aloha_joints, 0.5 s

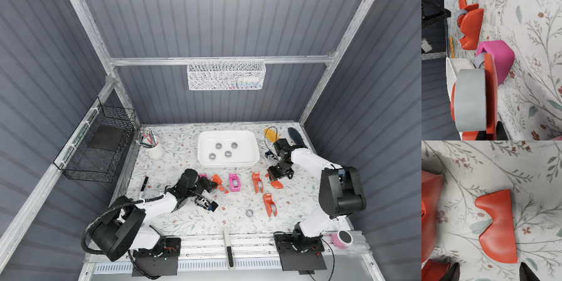R joints 6 95 62 -53 0 -13, 292 -271 63, 4 1 -100, 34 -94 0, 54. L joints -36 77 25 18 23 104, 243 49 93, 37 -76 -53, -26 46 -85, 9. Camera -121 66 886, 63 0 -77, -2 -100 -1
[-0.622, 1.339, 0.439, 0.321, 0.405, 1.813, 0.10, 0.111, 1.665, 1.080, -0.933, 0.006, -0.233, 0.56]

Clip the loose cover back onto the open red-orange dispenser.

[-0.622, 1.339, 0.439, 0.321, 0.405, 1.813, 0.00, 0.107, 1.722, 1.041, -0.883, 0.014, -0.237, 0.56]
